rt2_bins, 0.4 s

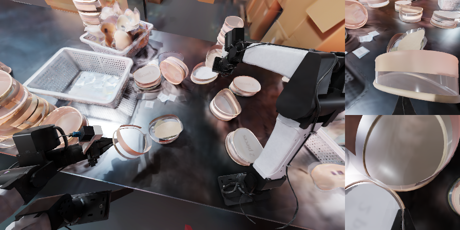R 551 -339 119, 58 -19 -79, -31 -95 0, 4. L 198 172 105, 37 -85 -38, -92 -40 1, 0. Camera 59 10 530, 47 -12 -87, -12 -99 7

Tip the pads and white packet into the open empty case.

0 128 129 102 128 128 128 255 128 128 128 128 128 128 255
